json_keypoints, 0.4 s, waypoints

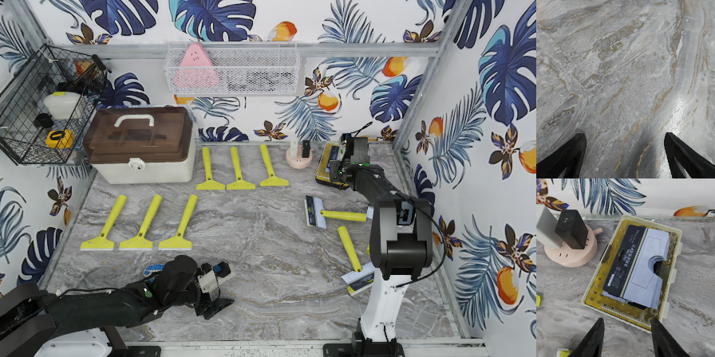R 530 -307 105, 69 1 -72, 2 -100 1, 46. L 168 51 31, 29 -70 -65, -91 -41 2, 77. Camera -128 -61 883, 62 -1 -78, -1 -100 0
{"right": {"points": [446.6, -308.5, 191.8, 529.2, -274.4, 105.2, 530.6, -340.3, 105.6]}, "left": {"points": [132.7, 134.6, 109.7, 123.6, 31.3, 32.2, 212.4, 70.8, 30.1]}}

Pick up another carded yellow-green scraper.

{"right": {"points": [418.5, -359.7, 225.6, 484.4, -291.8, 144.8, 513.8, -350.6, 146.1]}, "left": {"points": [132.8, 128.5, 121.3, 123.5, 20.0, 50.9, 214.4, 57.3, 49.9]}}
